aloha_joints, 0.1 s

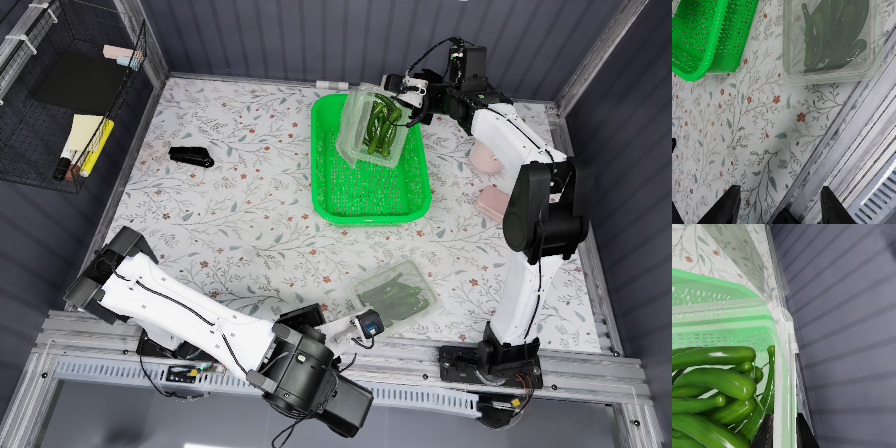R joints 14 116 98 -16 -32 -66, 531 -84 205, 55 69 -47, 76 -18 62, 12. L joints -111 90 79 -86 -38 -47, 13 40 183, 61 -12 -78, -74 -44 -51, 49. Camera -158 12 854, 48 2 -88, 8 -100 2
[-1.932, 1.570, 1.376, -1.506, -0.658, -0.816, 0.54, 0.249, 2.032, 1.707, -0.281, -0.562, -1.154, 0.13]

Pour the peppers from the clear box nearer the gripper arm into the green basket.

[-1.932, 1.570, 1.376, -1.506, -0.658, -0.816, 0.55, 0.286, 1.913, 1.457, 0.080, -0.469, -1.209, 0.00]
